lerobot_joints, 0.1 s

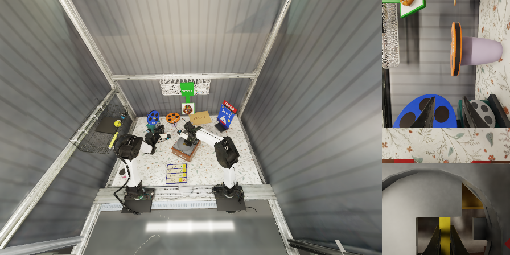R joints 35 111 85 -41 -8 -24, 355 -24 99, 22 34 -92, 87 -49 3, 12. L joints -8 121 45 76 13 90, 502 192 131, 93 -36 0, 0 0 -100, 34. Camera -135 -67 901, 63 1 -78, -2 -100 -2
{"right_j1.pos": 34.6, "right_j2.pos": 111.1, "right_j3.pos": 84.8, "right_j4.pos": -41.5, "right_j5.pos": -7.6, "right_j6.pos": -24.2, "right_grip.pos": 13, "left_j1.pos": -8.4, "left_j2.pos": 120.8, "left_j3.pos": 45.2, "left_j4.pos": 75.6, "left_j5.pos": 12.6, "left_j6.pos": 89.9, "left_grip.pos": 36}

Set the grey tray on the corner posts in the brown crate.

{"right_j1.pos": 34.7, "right_j2.pos": 112.2, "right_j3.pos": 82.5, "right_j4.pos": -38.1, "right_j5.pos": -7.6, "right_j6.pos": -24.3, "right_grip.pos": 0, "left_j1.pos": -8.4, "left_j2.pos": 120.8, "left_j3.pos": 45.2, "left_j4.pos": 75.6, "left_j5.pos": 12.6, "left_j6.pos": 89.9, "left_grip.pos": 36}
